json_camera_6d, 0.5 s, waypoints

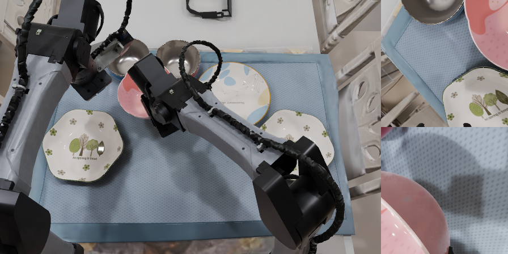R -73 -31 821, -23 5 97, 45 89 6, 3. L -214 -102 737, -13 5 99, 65 76 5, 30. Camera 850, 3 -38 -92
{"right": {"position": [-0.073, -0.031, 0.821], "rotation": [0.862, -0.454, 0.223, 0.453, 0.889, 0.060], "gripper": 0.003}, "left": {"position": [-0.214, -0.102, 0.737], "rotation": [0.746, -0.653, 0.131, 0.652, 0.756, 0.053], "gripper": 0.030}}

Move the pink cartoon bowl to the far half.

{"right": {"position": [-0.077, -0.026, 0.843], "rotation": [0.862, -0.453, 0.228, 0.435, 0.891, 0.128], "gripper": 0.000}, "left": {"position": [-0.214, -0.102, 0.737], "rotation": [0.744, -0.654, 0.133, 0.654, 0.755, 0.052], "gripper": 0.030}}
